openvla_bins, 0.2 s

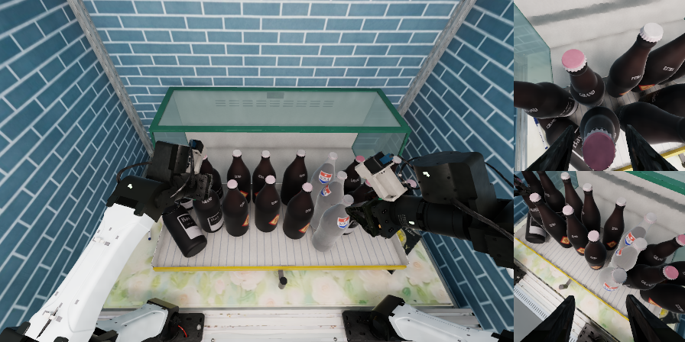R 229 74 481, -40 2 92, 82 -43 37, 59. L -162 29 627, 16 -6 99, 97 20 -14, 59. Camera 798, 1 -65 -76

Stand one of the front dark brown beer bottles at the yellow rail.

128 128 128 128 128 128 165 127 117 112 140 131 125 166
